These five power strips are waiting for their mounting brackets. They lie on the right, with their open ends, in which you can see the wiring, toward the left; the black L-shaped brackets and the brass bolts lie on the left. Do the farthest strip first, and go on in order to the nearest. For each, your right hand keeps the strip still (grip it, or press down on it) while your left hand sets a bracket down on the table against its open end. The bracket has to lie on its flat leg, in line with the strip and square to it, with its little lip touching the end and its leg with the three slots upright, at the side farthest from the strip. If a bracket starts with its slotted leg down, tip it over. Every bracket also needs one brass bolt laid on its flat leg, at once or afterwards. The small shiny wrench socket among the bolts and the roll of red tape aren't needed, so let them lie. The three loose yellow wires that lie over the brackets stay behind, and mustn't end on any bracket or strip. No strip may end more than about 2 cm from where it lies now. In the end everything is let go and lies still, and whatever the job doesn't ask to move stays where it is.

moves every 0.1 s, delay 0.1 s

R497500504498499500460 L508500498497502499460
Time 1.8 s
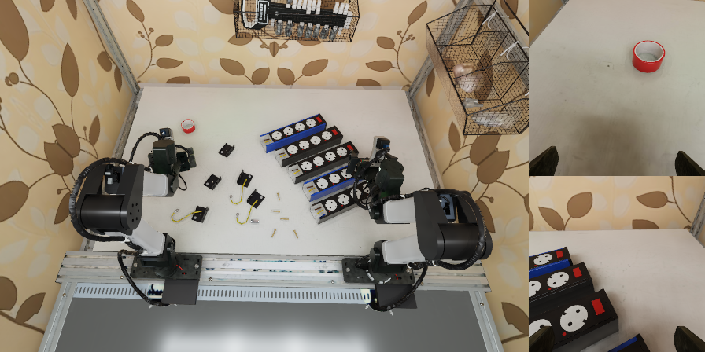C561 R582696384501528596600503498094 L422709393483555582598502519094

R494501508496499500460 L516500497494504499460
R488500515493498501464 L529499495489508498460
R484497522491497501484 L539494495487510497461
R488498518493498501492 L529494496490508498471
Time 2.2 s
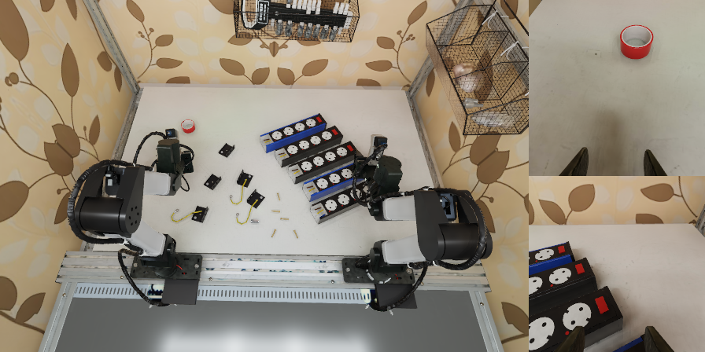C561 R579697387499532595600503500044 L428711392488562578599503513036

R487503518489498501500 L530500491487508498490
R483509520485498500500 L533505486483508499500
R483505520486498500500 L530502489485507499500
R480504524485497500500 L535499489485509499500
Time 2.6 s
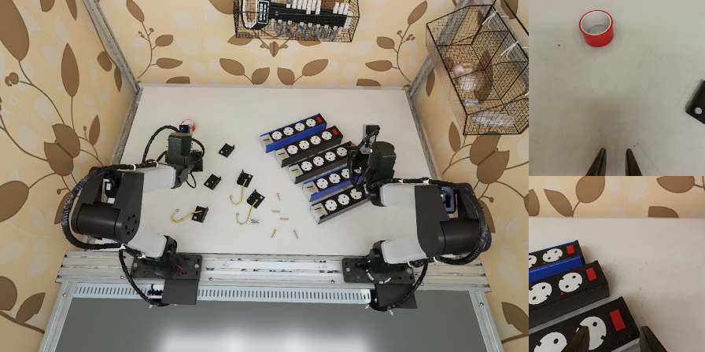C561 R574697394495541591600504504040 L439710390497571570600503501017

R479508525482497500500 L534503486483509499500
R481509522483497500500 L529504487484507500500
R479508523482496499500 L533506486482508500500
R477510522480496498500 L534509483480509502500
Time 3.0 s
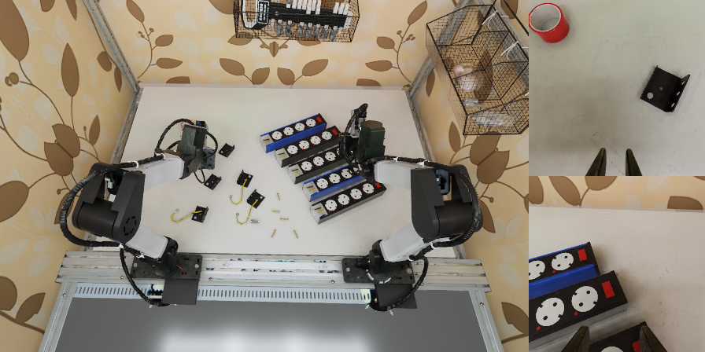C561 R568697403491553584600504508040 L450708388504579561600502490017

R479508519482496498500 L530508484482507502500
R477508519481495497500 L532507483481508502500
R477510518479495497500 L532508482480508503500
R479510517482495497500 L528507484482507503500
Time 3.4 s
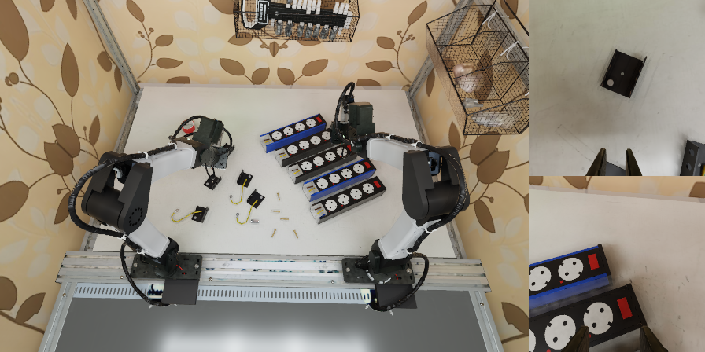C561 R561698412489566574599503512040 L462709386508587548598502480017

R477509516481494496500 L529507482482508504500
R476511515479493495500 L528507480481508505500
R479509514481494495500 L523506483483506505500
R479509511482494495500 L520506483485506505500
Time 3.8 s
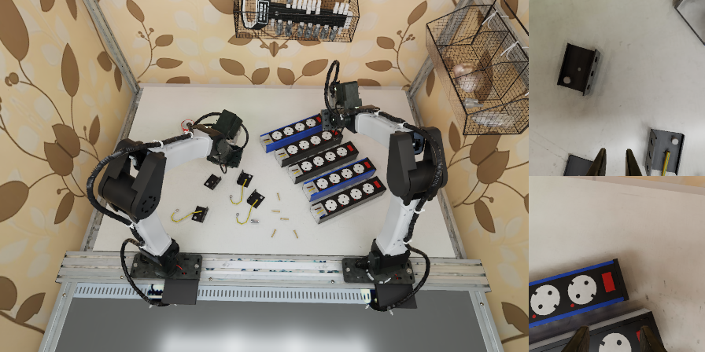C561 R554699423488577563599503516040 L473709384510593534595501470017

R483511504481494494500 L513506482486504505500
R483509506483494495500 L512505484487504505500
R486510502484494495500 L510505486489503504500
R489511497485495495500 L507504487490502503500
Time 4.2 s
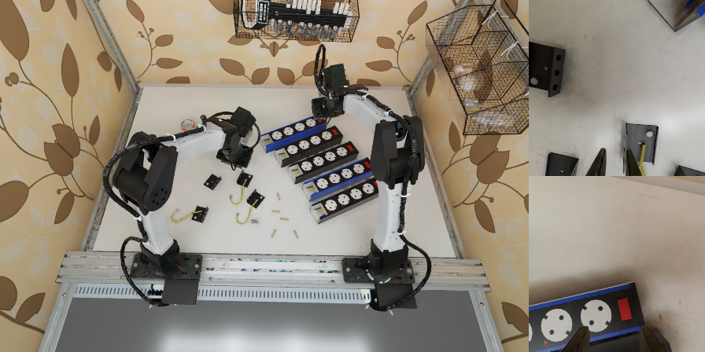C561 R548700430488584552598502520040 L479709382509596525593501464017

R491510496487495496500 L503504488491501503500
R492509495489496496500 L502504490492501503500
R494507493491496497500 L501504491494501503500
R495508493492497497500 L500504491495501503500
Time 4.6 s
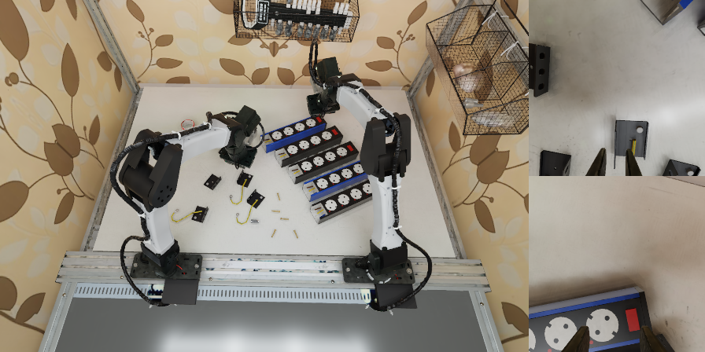C561 R545701432489589544597501523040 L482709381508598520592501462017

R495509494493497498500 L499504492495500502500
R495511495494497498500 L498503493496500502500
R496511495495498498500 L498503494496500502500
R496508495496498499500 L498503494496500502500
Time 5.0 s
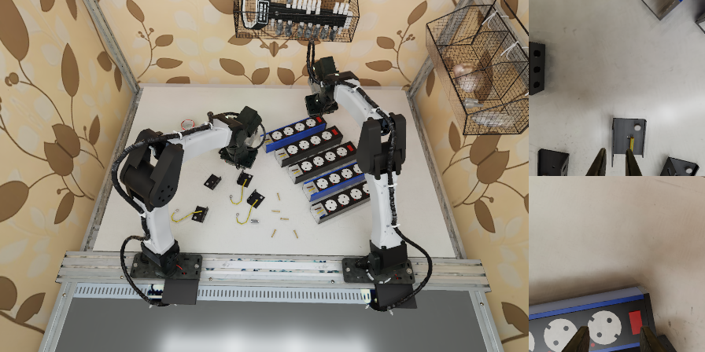C561 R545703432490591541597500524040 L482710380507598519592501461017

R496504496497498499500 L499503495497500502500
R497501497 L499502496
R497500497 L500501498
R497501497
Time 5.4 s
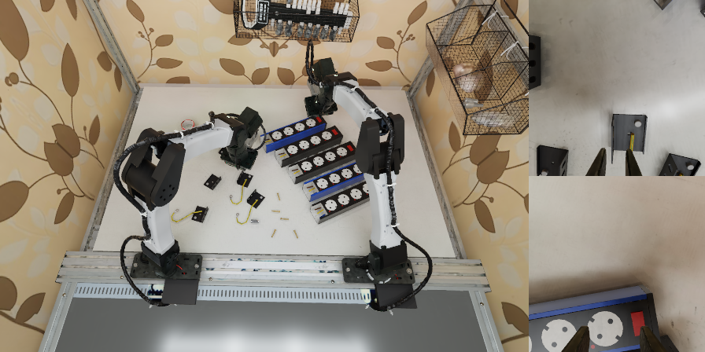C561 R545704432490591539597500524040 L481710378506599516592501461017

R497502496
R497502497
R498502497
R499501498
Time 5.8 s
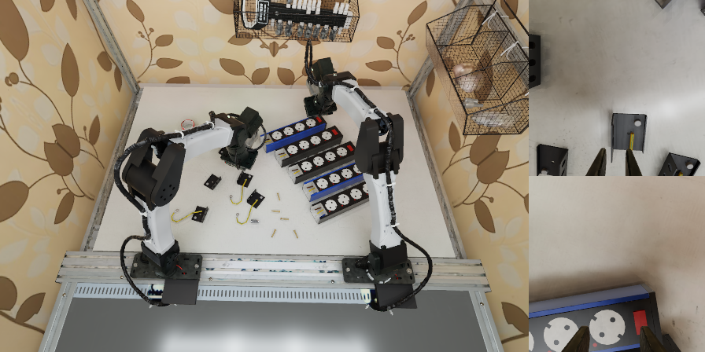C561 R544705432490592538597500526040 L482710378505599516592501461017

hold
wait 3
R497505497 L496505495
R493510494500498500500 L492510491
R493510494 L491510491
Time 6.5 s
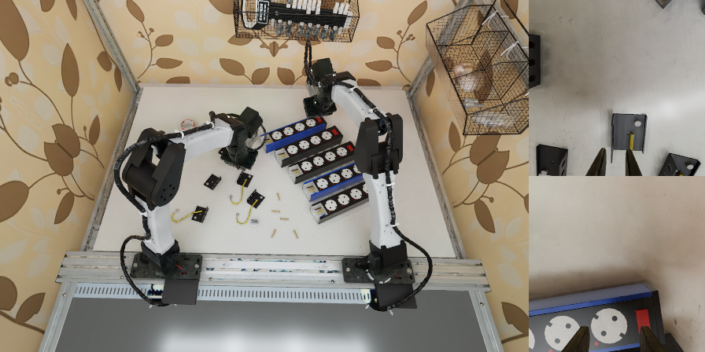C561 R543706431490592537596500526040 L481711378505599515592501461017

R494509495 L493510494
R496505499 L498506500503500497500
R498506500 L499506501503500497500
R498503500 L499506500503500497500
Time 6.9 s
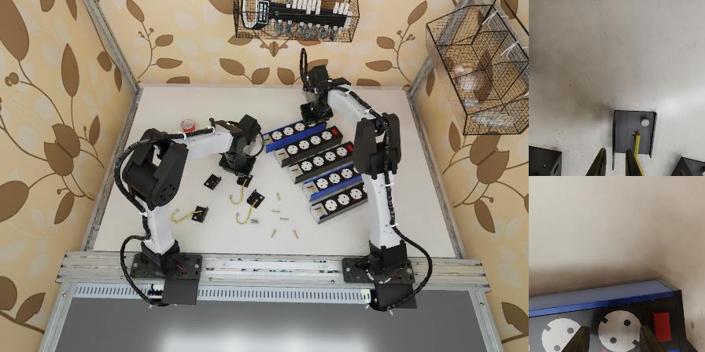C561 R542711429490593534596500528040 L479716375504599513592502461017

R497501500 L499504501503500498500
R498504498 L499505501
R499506498 L499505501
R499509497 L499507501
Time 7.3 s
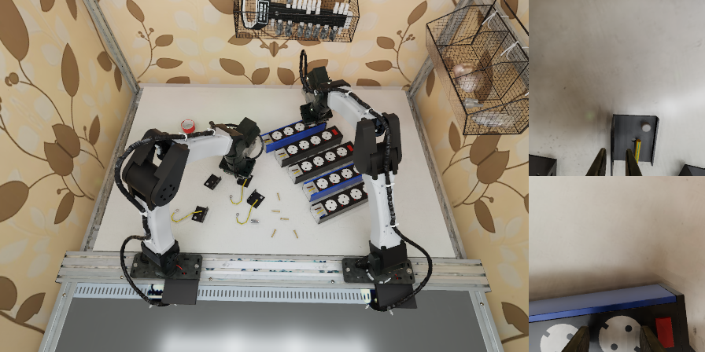C561 R541711429489592537596500528040 L479718375505599515592501461017

R500510497 L498508500
R500510496 L498507500
R500510495 L497506499
R501510494 L497505498
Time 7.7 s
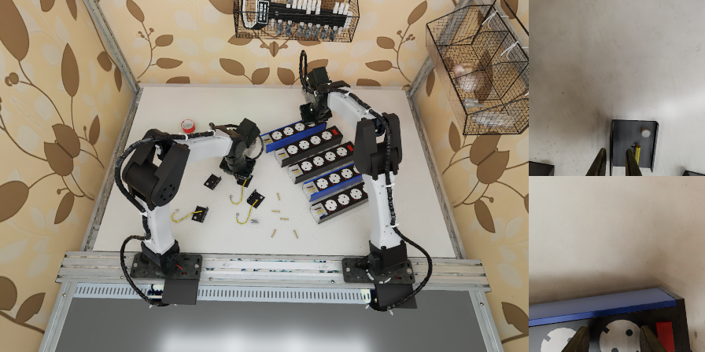C561 R541711430489592538596500528040 L480719376506598516592501461017

R501510494 L497505498
R501510494497500499500 L496505498
R501510494497500499500 L496505497
R501510494497500499500 L497504498
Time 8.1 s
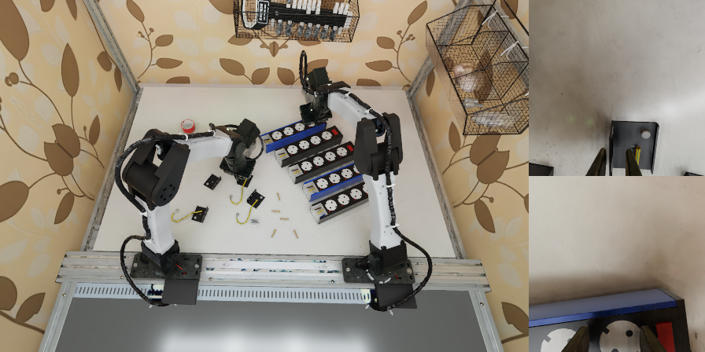C561 R541711430488591539596500528040 L480720375506598516592501461017

R501509494497500499500 L498502500
R501509494497500499500
R501509494497500499500
R501509494497500499500
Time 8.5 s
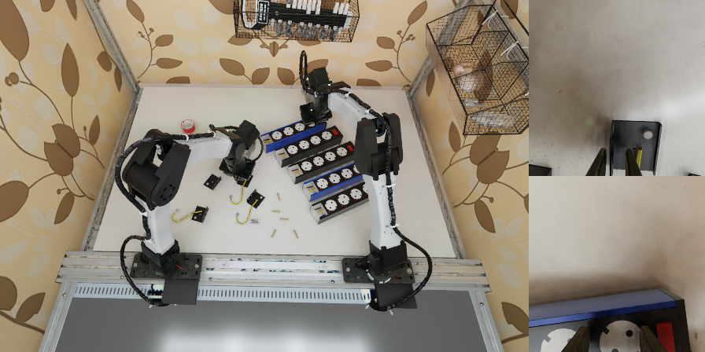C561 R541711430488591539596500528040 L479720375506599516592501461017

R501510494497500499500
R501510494497500499500
R501509494497500499500
R501509494496500499500
R501509494496500499500 L499500499500501500483
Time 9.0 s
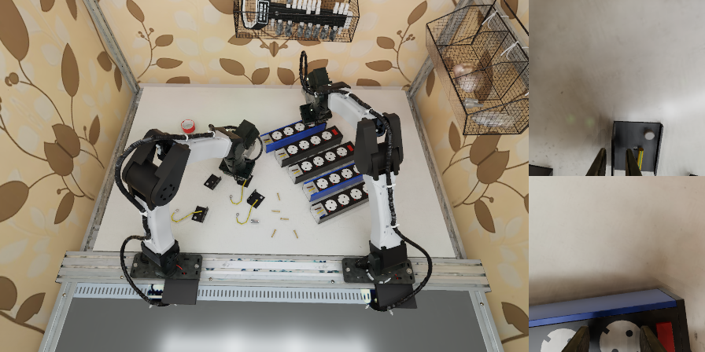C561 R541711430488591540596500528040 L479720375506598516592501461017

R501509494496500499500 L500500499500501500483
R501509494496500499500
R501509494496500499500
R501509494496500499500
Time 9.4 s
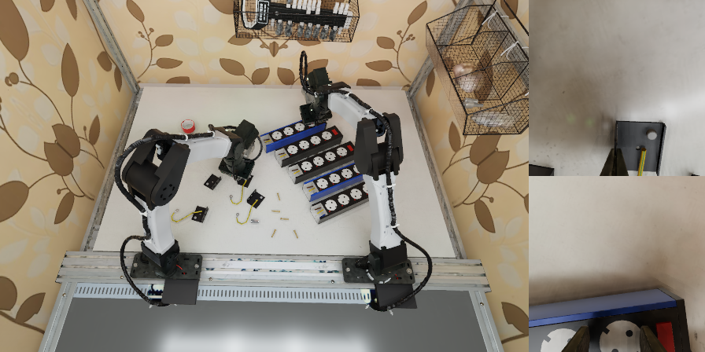C561 R541711430488591540596500528040 L479720375506599516592501461001

R501509494497500499500
R501509494497500499500 L501493499
R501509494497500499500 L501487499
R501509495497500499500 L499476500
R501508495497500499500 L497465501
R501508495497500499500 L490460507
R501508495497500499500 L484459514
R501508495497500499500 L478466519502497499499
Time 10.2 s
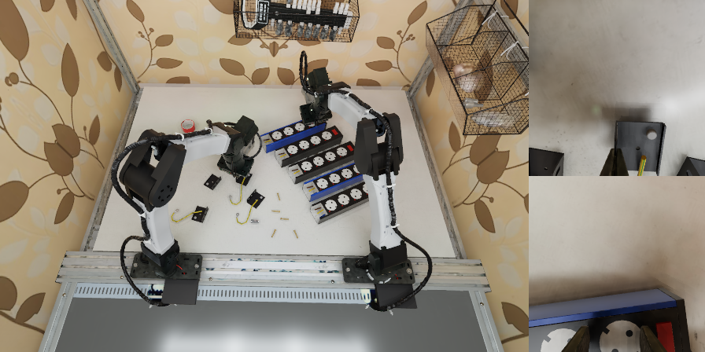C561 R541711430488591540596500528040 L478715376505599514592501460001

R501508495497500499500 L478474520501495499499
R501508495497500499500 L488480519501492499499
R501508495497500499500 L498486518501489499499
R501508495497500499500 L508493518500484499499
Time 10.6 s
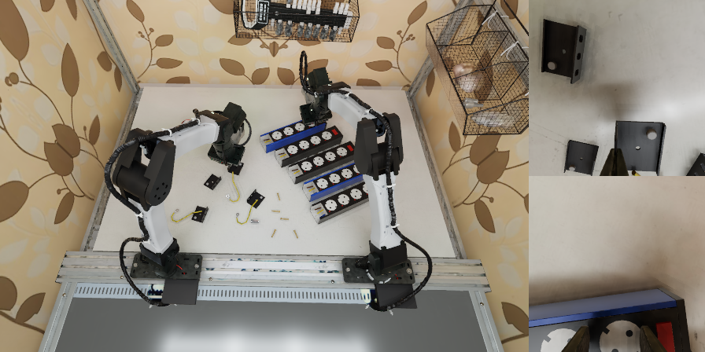C561 R541711430488591540596500528040 L471710381505599516594501465001

R501508495497500499500 L512500520499478500499
R501508495497500499500 L514504521499474500499
R501508495497500499500 L515503522500471500499
R501508495497500499500 L516501521501470501499
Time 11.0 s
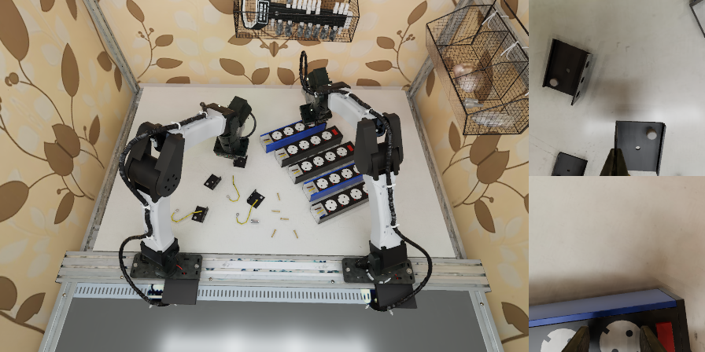C561 R541711430488591540596500528040 L475711388504599516599499483001

R501508495497500499500 L515500522501469501499
R501508495497500499500 L514501522500469501499
R501508495497500499500 L513502521500468501499
R501508495497500499500 L511503519500469502499
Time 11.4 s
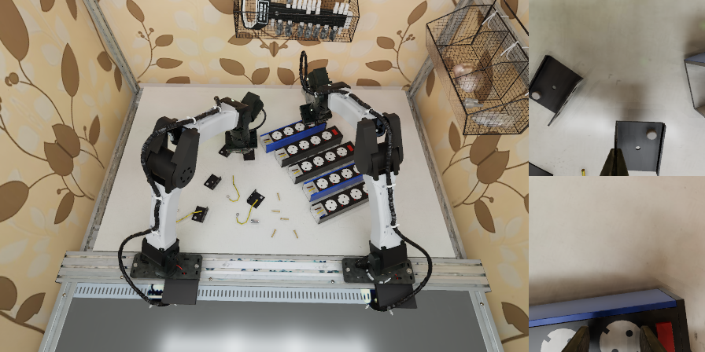C561 R541711430488591540596500528040 L482713396501599516600498509001

R501508495497500499500 L510503516499471502499
R501508495497500499500 L505500509499479503499
R501508495497500499500 L503502505499483503499
R501508495497500499500 L501503502500487503499
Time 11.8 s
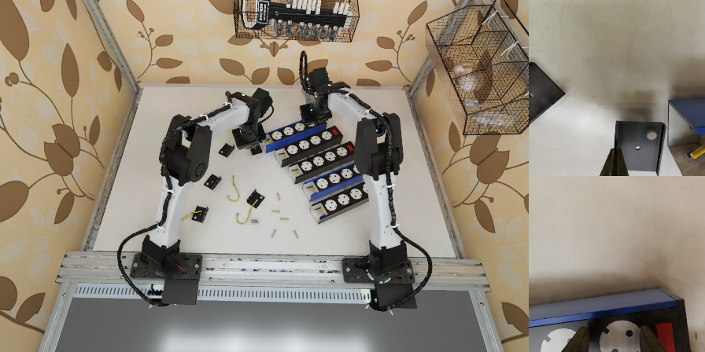C561 R541711430488591540596500528040 L487715402498599516595497532001

R501508495497500499500 L502504504500489503499
R501508495497500499500 L502504504500492503499
R501508495497500499500 L502503504501494503499
R501508495497500499500 L501503502501496503499
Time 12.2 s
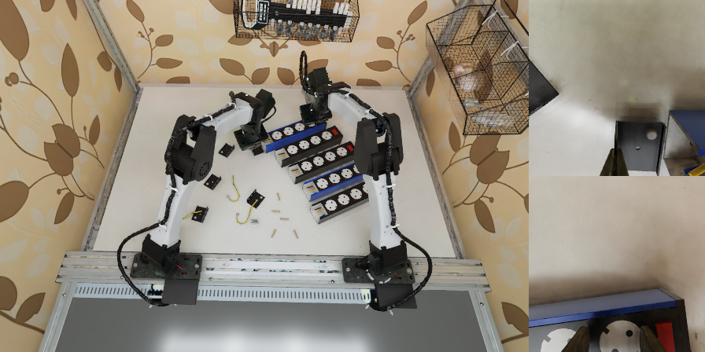C561 R541711430488591540596500528040 L488718403496599514592498539001

R501508495497500499500 L501503502501497503499
R501508495497500499500 L502505502501497502499
R501508495497500499500 L501504503501497502499
R501508495497500499500 L501501504502498502499
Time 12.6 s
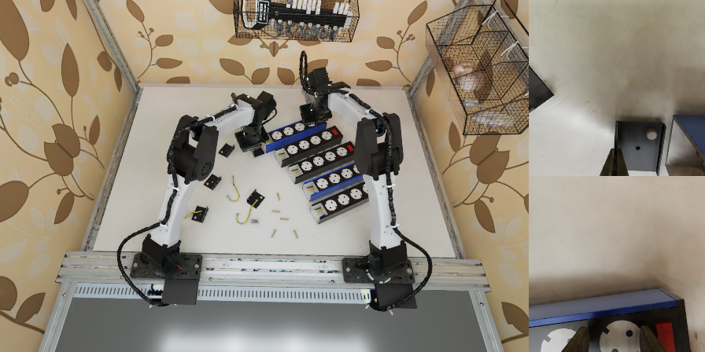C561 R541711430488591540596500528040 L488720402495599513591499541001

R501508495497500499500 L501499503502498502499
R501508495497500499500 L501498503502498502499
R501508495497500499500 L501498503502498502499
R501508495497500499500 L500498503502498502499
R501508495497500499500 L500498503
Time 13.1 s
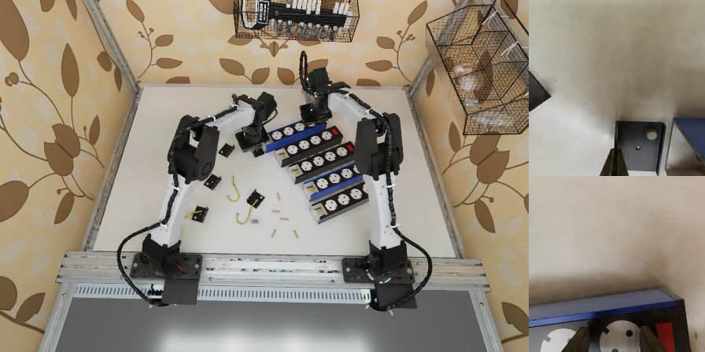C561 R541711430488591540596500528040 L488720403494599514591500541001

R501508495497500499500 L500498502
R501508495497500499500
R501508495497500499500
R501508495497500499500
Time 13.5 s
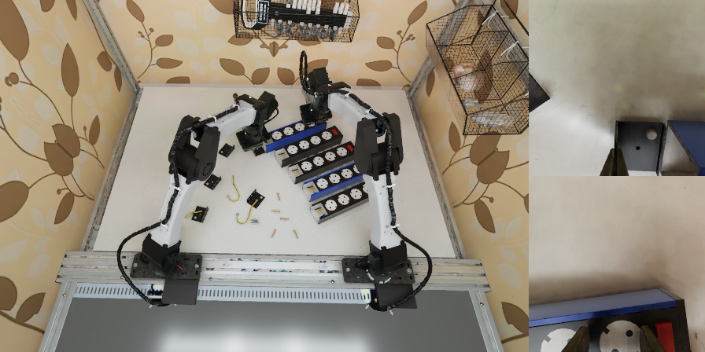C561 R541711430488591540596500528040 L489720404493599516591499542001

R501508495497500499500 L499500498
R501508495497500499500
R501508495497500499500
R501508495497500499500 L503500501500500498520
R501508495497500499500 L506500502500500497520
